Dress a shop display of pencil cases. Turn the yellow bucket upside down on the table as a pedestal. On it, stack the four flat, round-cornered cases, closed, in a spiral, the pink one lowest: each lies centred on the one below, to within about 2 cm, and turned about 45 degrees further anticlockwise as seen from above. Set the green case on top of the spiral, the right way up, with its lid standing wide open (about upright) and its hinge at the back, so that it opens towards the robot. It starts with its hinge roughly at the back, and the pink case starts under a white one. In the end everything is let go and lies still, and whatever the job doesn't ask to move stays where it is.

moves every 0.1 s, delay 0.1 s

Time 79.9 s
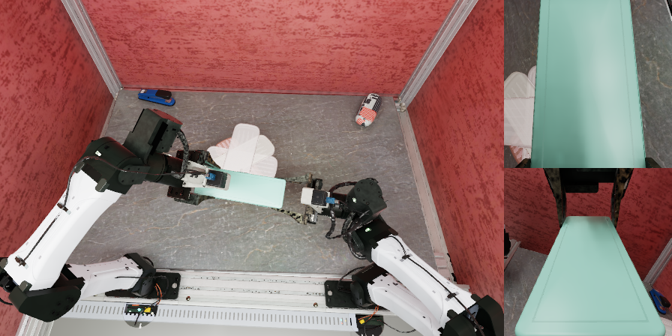C560 R516662326402496518518463591066 L482655330564575517482537409066

R501503502511501498490
R501504504518501497490
R501506506523501497490
R501506507528501496490
R502504507533501496490
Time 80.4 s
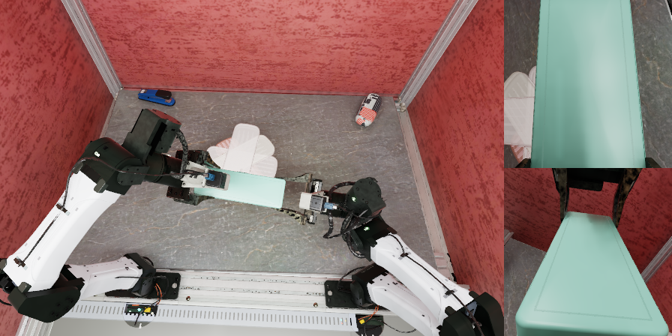C560 R516662327402496518517449584066 L481655330564575518482537409066

R502504507535501496490
R502505508535502495490
R502505508535502495490
R502504508535502495490
R502503509535502494490
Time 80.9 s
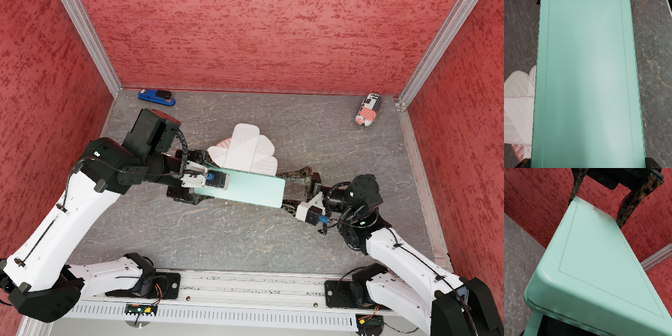C560 R516664330402496518514420558066 L481655330564575518482537409066

R503502509535501494490
R502500510535501494490
R502498510535501494490
R501497509535501494490
R501497509535501495490
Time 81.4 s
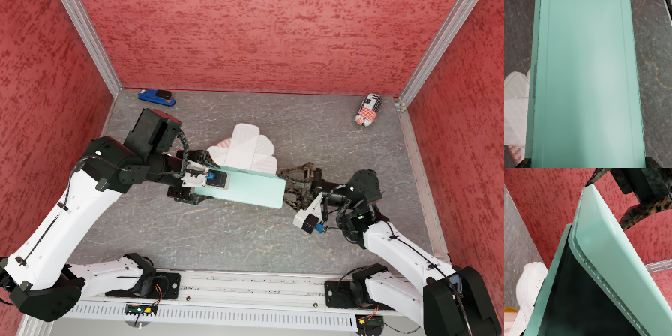C560 R517664334402495518508402520066 L482655330564575517482536409066

R501496509535501495490
R501495509535501495490
R502494508534501494490
R502494507533501494490
R501495506527501495490
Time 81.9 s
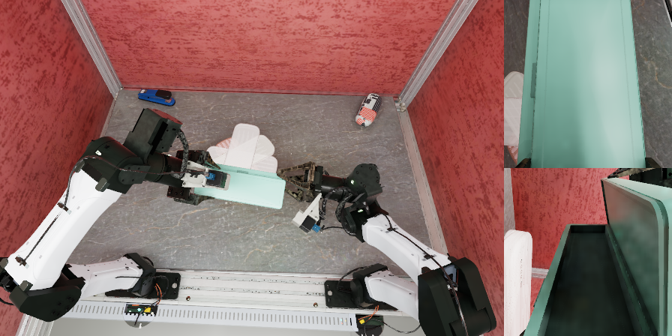C560 R518663337402495518502402479066 L482655330564575517481536409066

R501497505521501496490
R500498503513500497490
R500499502507500498490
R500500502503500499490
R500501502
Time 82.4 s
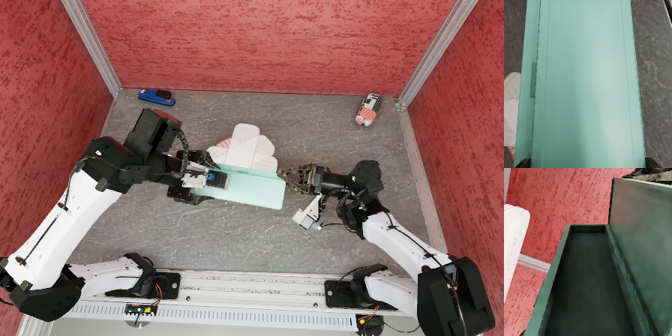C560 R518661338402494518498409459066 L482655329564575516481536409066

hold
hold
hold
hold
hold
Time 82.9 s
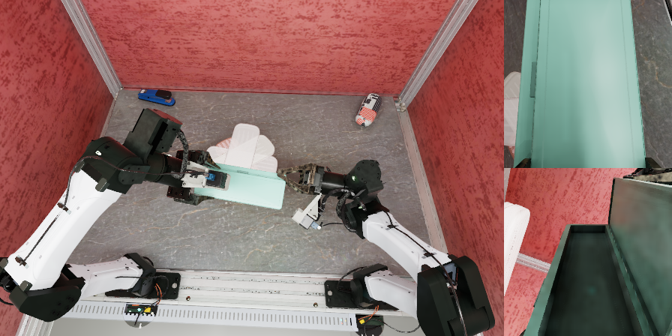C560 R518661338402494518498409458066 L481655330564575517481536409066

hold
hold
hold
L500500500500500500520
L500500500500500500520
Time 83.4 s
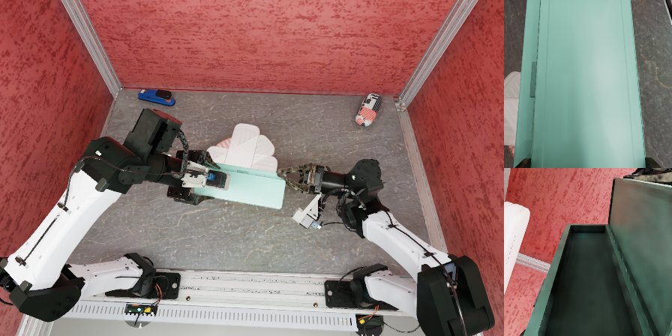C560 R518661339402495518497409458066 L481655330563575517482536409068

L500500500500500500515
R500498499 L501500498
R500496499 L501500497
R500496499 L501500497
R500497499 L501497496
R500497499 L501494494
R500497499 L501486491
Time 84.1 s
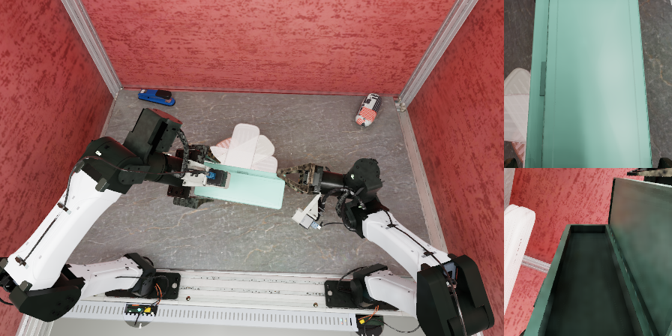C560 R518662339402496518497409459066 L481655331563576519483537409084

R500497499 L501478488
R500498502496499501490 L499471486500501499500
R499500505491499501490 L496471484501499500500
R497502512479499503490 L491474482503498499500
R495503519470499504490 L488476480505497499500
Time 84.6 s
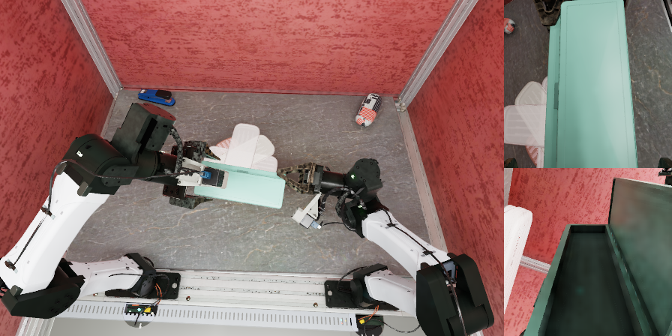C560 R518662339402495517498407463066 L482645326566572520482541411084

R494503524462499506490 L487483484505497499500
R494502525458499507490 L488485487505497499500
R495502524455500508490 L492492494503497499500
R495501523453500508490 L495497499
R496502522452500508490 L497499501
